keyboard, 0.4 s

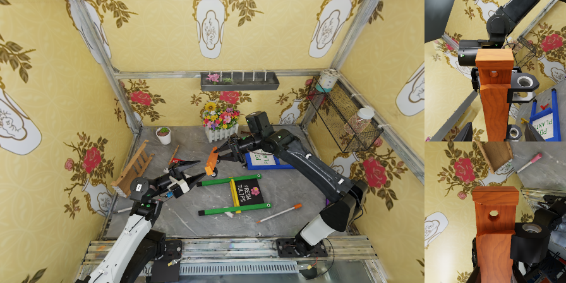R 15 538 395, -91 40 -8, 37 75 -55, 27. L -52 521 322, 92 -23 30, 36 76 -54, 49. Camera 889, -1 76 65, 100 1 0

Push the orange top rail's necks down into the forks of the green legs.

R> x27 L> a1 r2 s2
